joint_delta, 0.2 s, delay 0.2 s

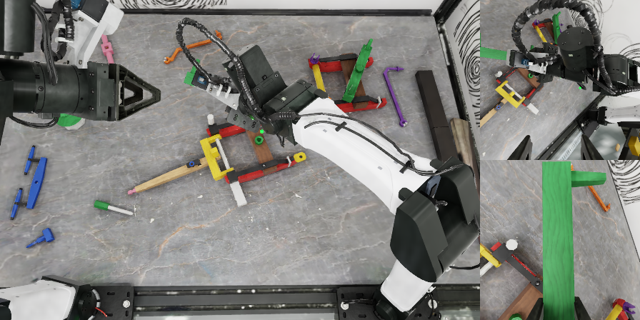R joints 39 107 86 -33 9 -35, 395 -9 158, 55 27 -79, 82 -38 44, 24. L joints -15 82 107 -77 39 -11, 269 126 389, 31 -73 -61, -42 -68 60, 41. Camera -7 5 853, 36 -2 -93, -1 -100 2

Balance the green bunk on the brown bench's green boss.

R500500501500500500489 L443518315410465769501
